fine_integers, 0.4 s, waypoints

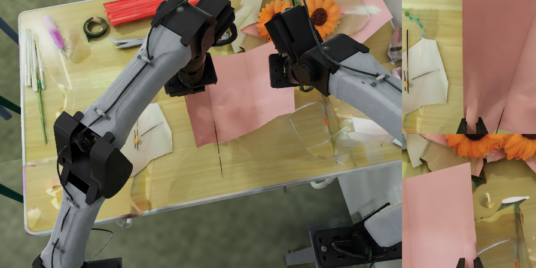R 366 -203 146, 49 -11 -86, -7 -99 9, 8. L 350 20 139, 9 7 -99, 12 -99 -6, 8. Camera -25 22 852, 36 -3 -93, -13 -99 -2
36566,-20331,14619,29331,-674,7795,848,35028,1973,13939,-30642,-1796,-1460,841

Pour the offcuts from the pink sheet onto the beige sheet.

35064,-24170,9619,29881,318,7552,218,32662,-748,9939,-30674,-2097,-1096,208
